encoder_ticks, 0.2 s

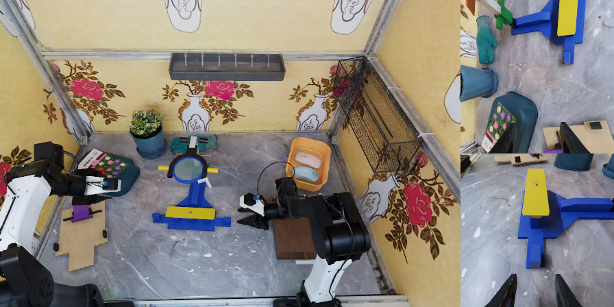R joints 7 102 41 -5 -61 -65, 290 -120 62, 9 89 -45, 100 -8 3, 39. L joints 15 81 72 -62 32 106, 309 296 209, 39 -45 -80, -90 0 -44, 45. Camera -133 -62 902, 64 -2 -76, -2 -100 1
2129,3205,2516,1986,1353,1313,39,2217,2972,2864,1337,2416,3255,45

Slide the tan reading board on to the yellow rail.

2128,3217,2508,1992,1346,1317,40,2267,2973,2838,1282,2331,3285,46
